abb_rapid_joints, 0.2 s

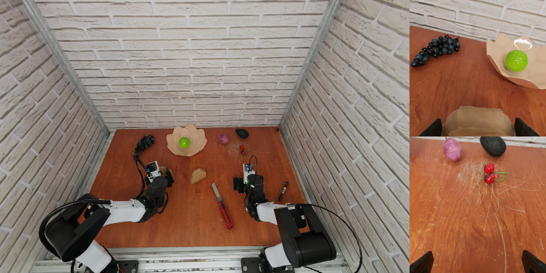R joints 9 86 21 36 8 0, 369 -271 72, 87 -1 -48, 3 -100 6, 91. L joints -38 97 33 40 -43 -26, 382 149 116, 95 12 -30, 17 -97 16, 70. Camera -74 -63 870, 67 -1 -74, -2 -100 -1
T_ROB_R: MoveAbsJ [8.8,86.0,20.7,36.5,7.6,0.0], vmax, fine, tool0;
T_ROB_R: g_MoveTo 90.8;
T_ROB_L: MoveAbsJ [-38.4,97.1,33.5,39.7,-42.6,-26.2], vmax, fine, tool0;
T_ROB_L: g_MoveTo 70.2;

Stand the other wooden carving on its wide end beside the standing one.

T_ROB_R: g_MoveTo 91.8;
T_ROB_L: MoveAbsJ [-38.1,101.3,32.2,44.3,-42.2,-26.6], vmax, fine, tool0;
T_ROB_L: g_MoveTo 28.7;
